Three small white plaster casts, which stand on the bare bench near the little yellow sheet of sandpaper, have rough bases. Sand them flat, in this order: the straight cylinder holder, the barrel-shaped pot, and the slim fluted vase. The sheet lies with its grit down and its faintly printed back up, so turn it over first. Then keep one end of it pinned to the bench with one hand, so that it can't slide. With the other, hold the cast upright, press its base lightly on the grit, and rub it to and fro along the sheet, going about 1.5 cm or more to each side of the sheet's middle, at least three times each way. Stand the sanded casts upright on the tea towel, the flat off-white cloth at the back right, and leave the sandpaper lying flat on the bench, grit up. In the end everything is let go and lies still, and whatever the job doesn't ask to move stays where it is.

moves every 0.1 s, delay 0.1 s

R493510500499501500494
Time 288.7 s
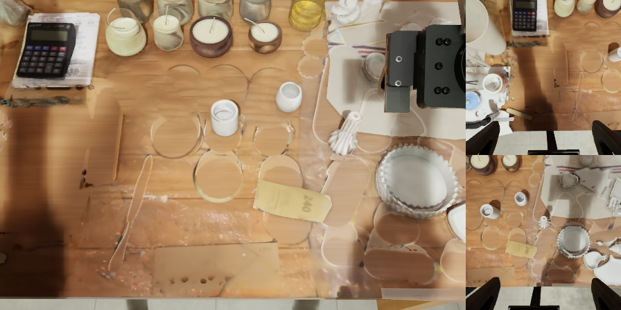C562 R547581309501589546600500498093 L417579309502588548600499498094

R486519500497502500494
R471537500495505501485
R463546501496509501488
R458553502496512500481
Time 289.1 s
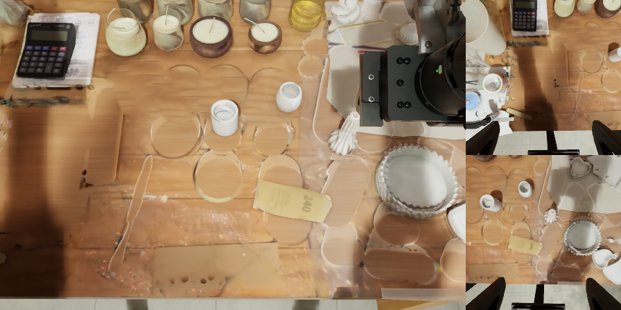C562 R535596307499594535600501500074 L417579309502588548600499498094

R459554505497516500487
R460554508498518500481
R460557510498519500487
R460562511497519500482
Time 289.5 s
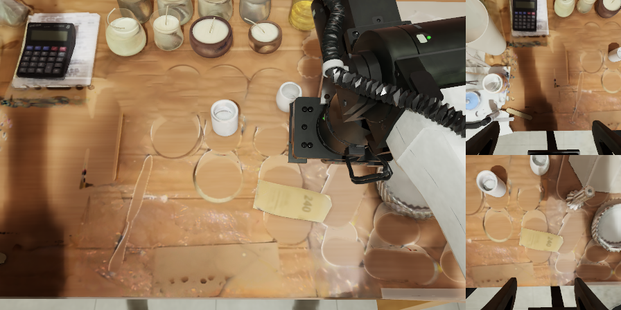C562 R521613307502596528600500493053 L417579309502588548600499498094

R460566511497518501488
R469565511499516501489
R476564511501514501494
R487552511503511501500
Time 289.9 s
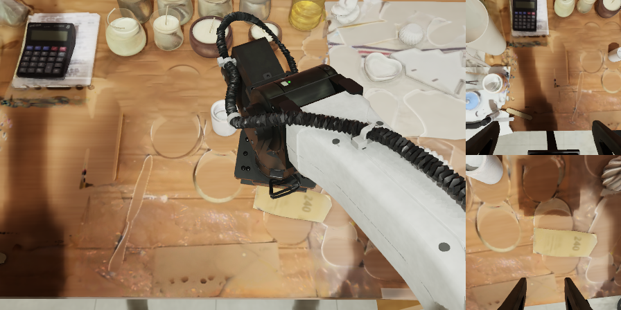C562 R509639307505598519598498481036 L417579309502588548600499498094

R493540510504508501500
R497520510505506501500
R499508508505504500500
R500503505503503499500
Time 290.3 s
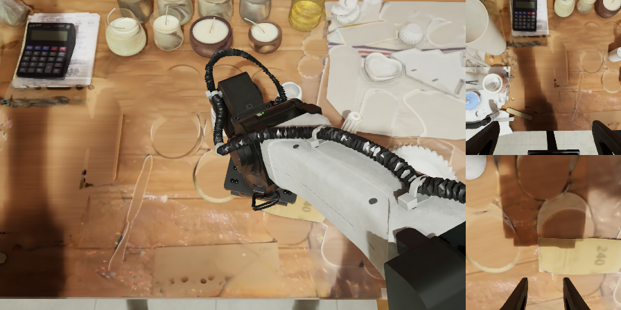C562 R507646309504598522597501477036 L417579309502588548600499498094

R502503501
R504504499
R504504498
R504504497
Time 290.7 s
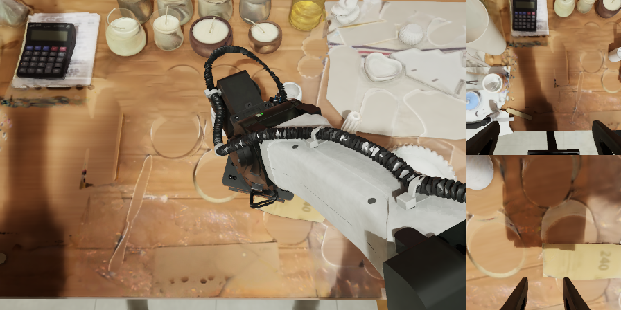C562 R507646310505597523597501476036 L417579309502588548600499498094

R503503497
R502502498
hold
hold
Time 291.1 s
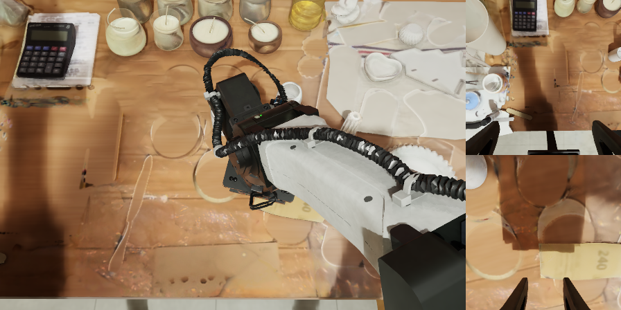C562 R508646310506597523597500475036 L417579309502588548600499498094

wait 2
R499507498
R499515496
R498522497
R497523500
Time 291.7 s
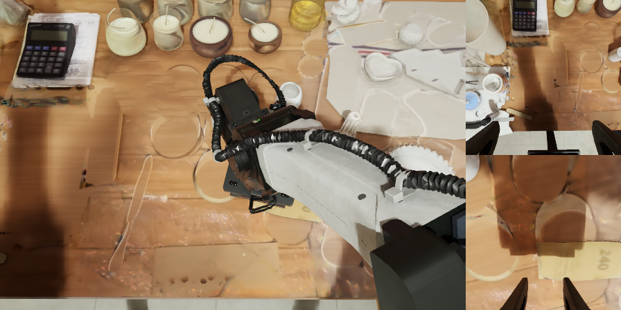C562 R508651307507598520597498475036 L417579309502588548600499498094

R496519504503501502500
R496516507504501502500
R496512507504500502500
R496510508503500502500
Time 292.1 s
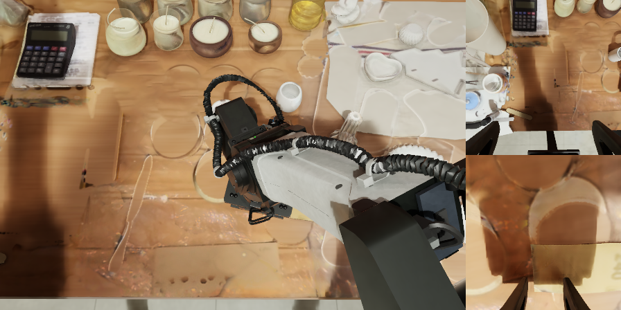C562 R508657307508598520597498475036 L417579309502588548600499498094

R497506506503500502471
R497505506503500502471
R496506504501500503485
R499506499
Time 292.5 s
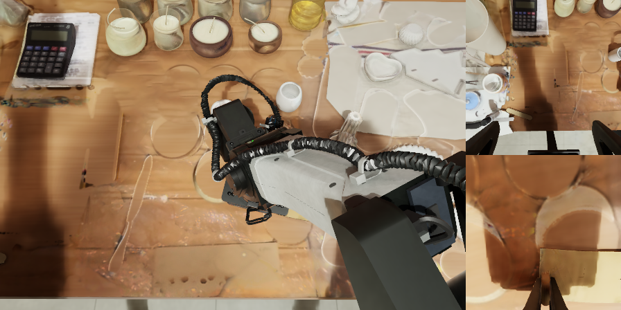C562 R507657309507597524597499475008 L417579309502588548600499498094

R499505499
R499505499
R499493499
R499481499
R492458493498495507500
R485435488498491513500
